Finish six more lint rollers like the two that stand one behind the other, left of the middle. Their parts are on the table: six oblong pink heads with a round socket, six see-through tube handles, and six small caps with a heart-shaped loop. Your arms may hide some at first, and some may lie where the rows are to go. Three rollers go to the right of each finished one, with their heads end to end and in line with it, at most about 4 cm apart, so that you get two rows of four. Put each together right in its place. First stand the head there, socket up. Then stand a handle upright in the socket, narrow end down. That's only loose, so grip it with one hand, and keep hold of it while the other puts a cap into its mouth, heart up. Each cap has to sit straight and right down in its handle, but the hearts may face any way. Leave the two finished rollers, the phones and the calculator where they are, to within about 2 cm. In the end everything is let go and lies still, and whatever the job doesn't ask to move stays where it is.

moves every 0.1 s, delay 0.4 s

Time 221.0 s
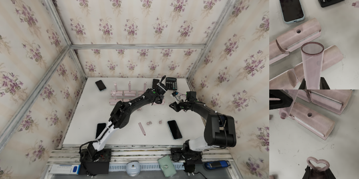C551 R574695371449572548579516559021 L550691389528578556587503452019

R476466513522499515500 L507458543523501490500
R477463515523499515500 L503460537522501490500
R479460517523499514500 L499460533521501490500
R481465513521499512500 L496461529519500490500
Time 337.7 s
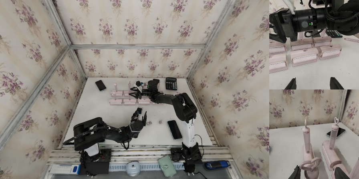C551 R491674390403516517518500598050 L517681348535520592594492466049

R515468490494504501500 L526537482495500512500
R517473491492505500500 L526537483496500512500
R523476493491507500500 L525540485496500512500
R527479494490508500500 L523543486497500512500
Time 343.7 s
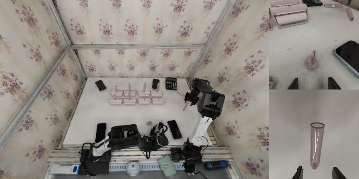C551 R619705380496600493583499444043 L550711333539536585591500458042

R495495502501503504500
R495495503501503504500
R495495503501502504500
R496497502501501504500
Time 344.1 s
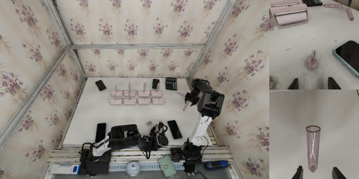C551 R620706380497600491581497442043 L550711333539536585591500458042

R496500501501501503500
R497501500
R498501500
hold
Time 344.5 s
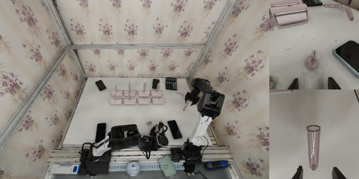C551 R620705380496600492580498441043 L550711333539536585591500458042

hold
hold
hold
R498510499 L503503508
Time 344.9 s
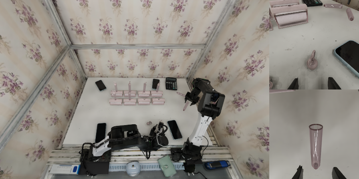C551 R619705381494600493580500440043 L550711333539536585591500458042

R495519498499499500500 L505505517
R495525498 L509508522
R497528501 L510509526
R499525503 L510508522
R499521504 L511506515500503501500
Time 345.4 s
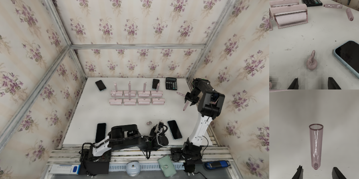C551 R619706380493599492580500440043 L551711334539536585591500458042

R500512506503500499495 L508503507500504501495
R500506506503500499495 L506501502500503501495
R500503505502500500494 L504500500500503501495
R499502503 L503500501
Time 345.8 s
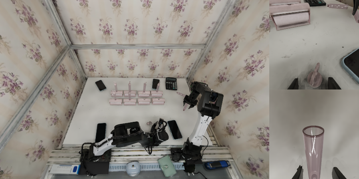C551 R618714378493599490580500440043 L553714342537536586592499461042

R499502502 L503500500
R498502502 L503501500
R499502501 L502501501
R499502501
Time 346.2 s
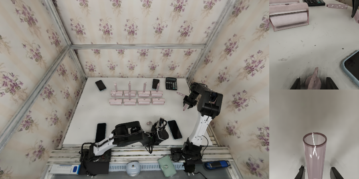C551 R618715379493599492580500439036 L554715343538536585592499460036

R499501500500499500495 L501500501500501501495
R499501500500499500495 L500500500500500500495
R499500500500499500494 L500500500500500500495
hold
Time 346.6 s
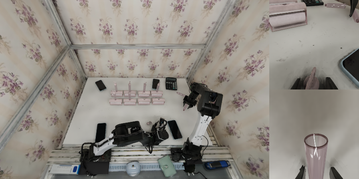C551 R618716379493599492580501439036 L555715342539536585591500458036

hold
hold
hold
hold
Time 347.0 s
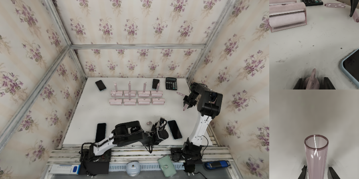C551 R618716379493599492580501439029 L555715343539536584591500458030

R499500500500500500495 L500500500500500500495
R499500500500500500495 L500500500500500500495
R499500500500500500490 L500500500500500500490
R500500500500500500490 L500500500500500500490
R500500500500500500490 L500500500500500500490
R500500500500500500491 L500500500500500500490
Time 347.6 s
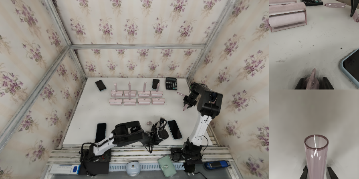C551 R618716379493599492580501439025 L555715343539536584591500458026

R500500500500500500495 L500500500500500500495
R500500500500500500495 L500500500500500500495
R500500500500500500495 L500500500500500500495
R500500500500500500505 L500500500500500500505
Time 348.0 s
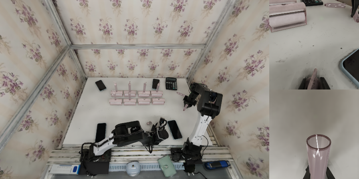C551 R618716379493599492580501440019 L555715343539536584591500458020

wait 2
R500481500 L500481500
R500463500 L500462500
R497455500504496501500 L493449504498503502500
R494451501510492503500 L488437508495506502500
R485457498513489504500 L476447516494507504500
R479462497515488504500 L463471519492508508500
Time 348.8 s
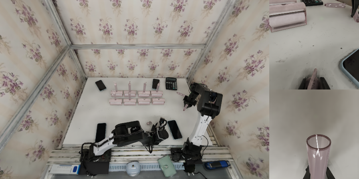C551 R618715379493599491580501440019 L555715343539537584591501458020

R476470498515487504500 L457495518491510512500
R473476503516487505500 L457505515490511513500
R471478506518487505500 L461500513490512510500
R470479507518487505500 L464492512491513507500
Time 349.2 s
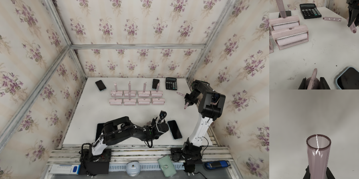C551 R616706378490599496583506444019 L552696348543538582589497455020

R469478509519487505500 L464490512491513506500
R469477512520487505500 L463492512491513506500
R468478512520487505500 L463495511491513506500
R466478513521486505500 L463500510490513506500
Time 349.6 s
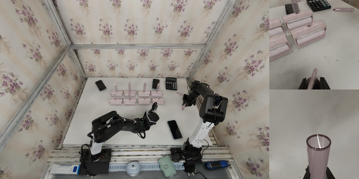C551 R607703375484599504588516455019 L538696356543550575587501450020

R463477514522485506500 L463502509490513506500
R469478514520487505500 L471503503491512505500
R466474516522486506500 L474502501492512504500
R463472516523485507500 L476499501493512502500
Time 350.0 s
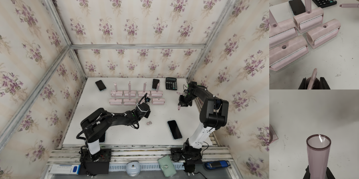C551 R598701375479597512591524467019 L527693364546556569583500445020

R470474515520488506500 L485495498495510501500
R467472515521487507500 L487491499497508500500
R464471516523486507500 L493489497498508499500
R471474513520489506500 L497486497500507498500
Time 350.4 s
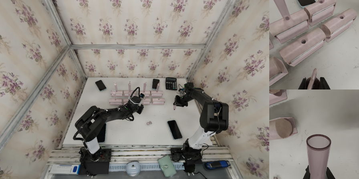C551 R586698375471593522593533485020 L515696371547566559579499439020

R467471513522487507500 L500484498501505498500
R464469514524486508500 L502482498502503498500
R456469512526483509500 L504482497502503497500
R451466513527481510500 L504482498502502497500
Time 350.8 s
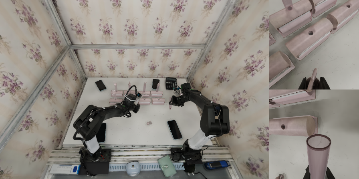C551 R575696376462588528592539501020 L509698372548570553576497435020

R451464517528481510500 L503482498502502497500
R452463520529481511500 L503484499503501498500
R452461523529481511500 L502490499
R453460526529482512500 L501497499
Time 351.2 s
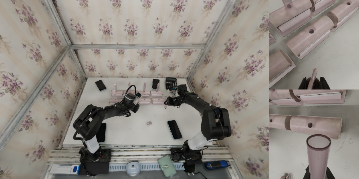C551 R564693375453582534588543519020 L509699372549571551575497434020

R464464525524486510500
R466467528523487509500 L500502500
R465467532523486509500
R466464533522487509500
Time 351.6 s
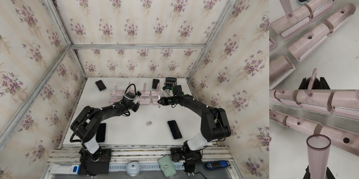C551 R550689377440571538579545542019 L509694372551568552574496433020

R463461537525485510500
R463462537525485511500
R469465531523487510500
R471471526522487510500
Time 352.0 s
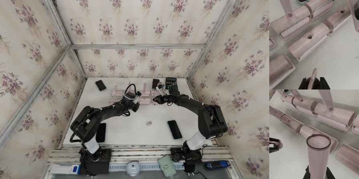C551 R540687382431562537570544556019 L509694372551568552574496433020

R474473523522486510500
R479473521520489508500
R482477517519489508500
R484478512518490508500
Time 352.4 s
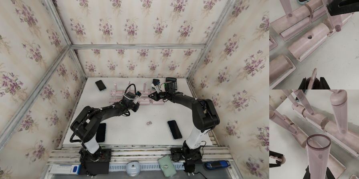C551 R531685389423553536560541569019 L509694372551568552574496433020

R486477511517491507500
R487481510514494506500
R489482509513495505500
R489484508512496505500
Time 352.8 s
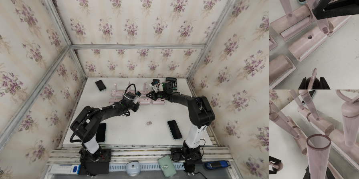C551 R527686392418547533552538577019 L509694372551568552574496433020

R492486507510497504500
R492488506509498504500
R493490505509498503500
R493493505508498503500
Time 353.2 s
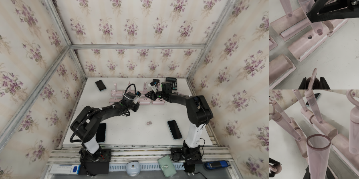C551 R524687392416543532548535580019 L509694372551568552574496433020

R494493505507499503500
R495491506507499503500
R496488506507499503500
R497486507507499503500
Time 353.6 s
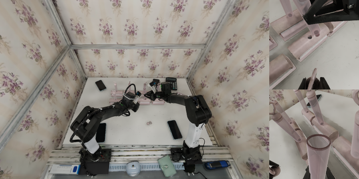C551 R523687393415542532547533582019 L509694372551568552574496433020

R497486506507499503500
R497486506507499503500
R497488506506499503500
R498490504505499502500
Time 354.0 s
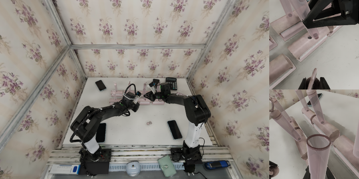C551 R522689392415542531546533582019 L509694372551568552574496433020

R498493502503500502500
R499495501
R500497501
hold
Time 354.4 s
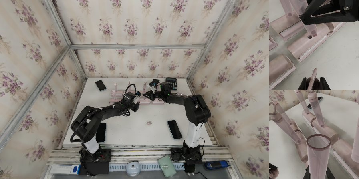C551 R522687393414539533546531584019 L509694372551569552574496433020

hold
hold
R499503499499500499500
R498507499
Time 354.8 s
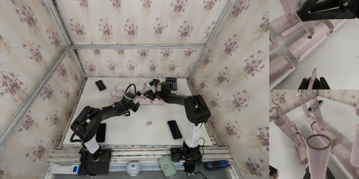C551 R521686394413537533545529585019 L509694372551569552574496433020

R498510499
R498513500498500499500
R499515500
R500516500
R500514500
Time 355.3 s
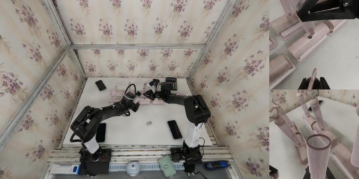C551 R521686394413537533545529585020 L509694372551569552574496433020

R500513500
R500512499
R500510499
R501508499
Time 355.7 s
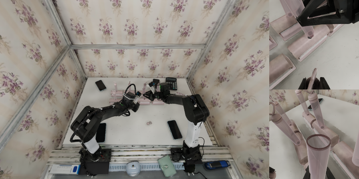C551 R521688394413538533545530584020 L509694372551569552574496433020

R501507499
R500507499500500499500
R500508500501500500500
R500507500
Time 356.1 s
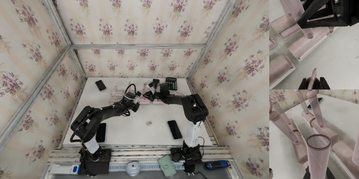C551 R521690394413537533545529585020 L509694372551569552574496433020

R500505501502500500500
R500504501
R500504501502500500500
R500503501
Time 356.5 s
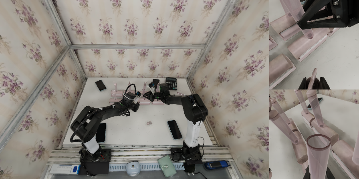C551 R521691395413537533545529585019 L509694372551569552574496433020

R500503501
R500503499503500501500 L503493503
R501503498506500501500 L507486506500501499500
R502503496510500503500 L512475512
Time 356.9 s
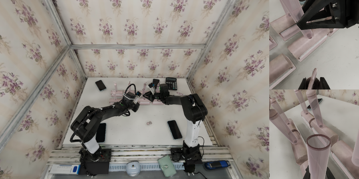C551 R521691395413536534544528585019 L509694372551569552574496433020

R502503494512500503500 L514471514
R502503493515500504500 L513473513497500501500
R502503493516500505500 L511479509496500501500
R502502494516500505500 L508485506495500502500
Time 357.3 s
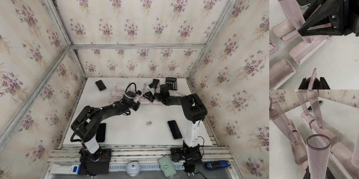C551 R521691395413534535544525586019 L510692374551567553574497433020

R502502494516500505500 L508488505494500503500
R502502495514501504500 L509487506495500502500
R502501496512501503500 L510486507495500502500
R502501498507501502500 L510488506495500502500
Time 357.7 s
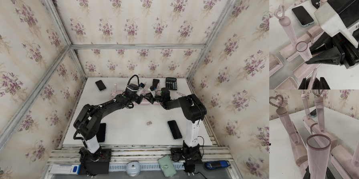C551 R521691392411523539543513589019 L517678382554563556574497433020

R501501499504501501500 L511490505495500502500
L507497500495500502500
L507500498495500502500
L508502498495500502500
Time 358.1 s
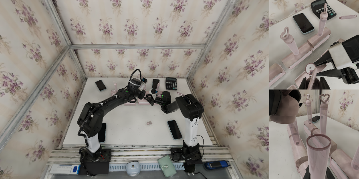C551 R522691390410513542542502591019 L521670387554563556574497433020

L507502498496500502500
R501501502 L502507497496500501500
R501501502 L497512496496500501500
R501501501 L495514498497500501500
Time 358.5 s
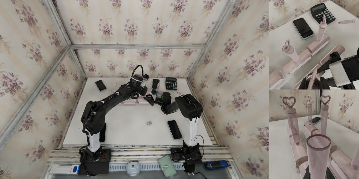C551 R522691390410511542542500591020 L524666390554563556574496433020

R501501501 L494515498497500502500
L495518498497500502500
L494520499497500502500
L494521499497500501500
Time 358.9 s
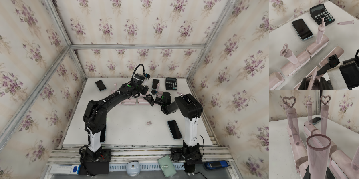C551 R522691390410511542542500591020 L525665391554564555574496433020

L494519500
L495516499
L496512499
L497511498
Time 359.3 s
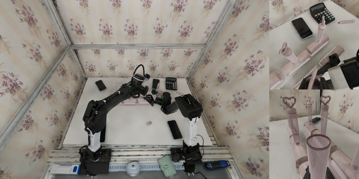C551 R522691390410511542542500591020 L525667390554564555574495433020

L497511498
L497511498
L497510498
L498506498
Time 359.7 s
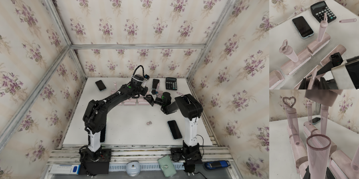C551 R522691390410511542542500591020 L524668391553564555574495433020

L499503499
hold
hold
hold
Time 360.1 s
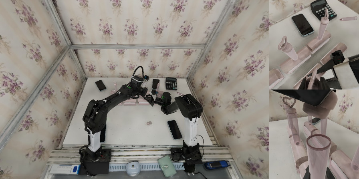C551 R522691390410511542542500591020 L524670390553566554574495433020

L499503500
L499507500
L499509499500500501500
L499509499
L500507500
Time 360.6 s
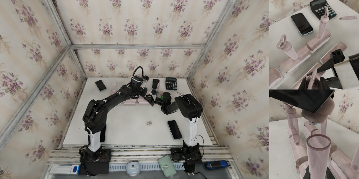C551 R522691390410511542542500591020 L524671390553566553574494433020

L500507501
L500505501
L501505501
L501505501
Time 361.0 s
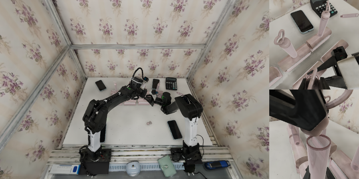C551 R522691390410511542542500591020 L523674390553567553574494433020

L500504501
L500504500
L500504500
L500504500
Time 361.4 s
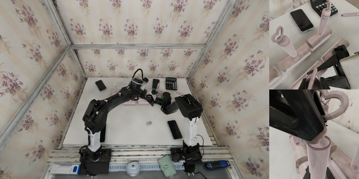C551 R522691390410511542542500591020 L523676390553566553574494433020

L500504500
L500504500501500501500
L500504500
L500504501501500500500
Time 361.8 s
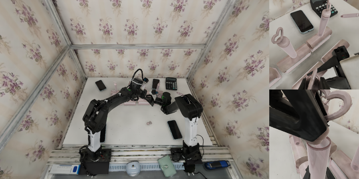C551 R522691390410511542542500591020 L523676390554565553574494433020

L500504501
L501504501501500499500
L501504502502500499500
L501504502
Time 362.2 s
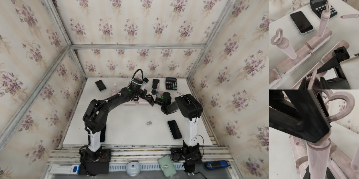C551 R522691390410511542542500591020 L524676390554564554574494432020

L501503502502500499500
L500501501
L500500501502500499500
L499501500504499497500
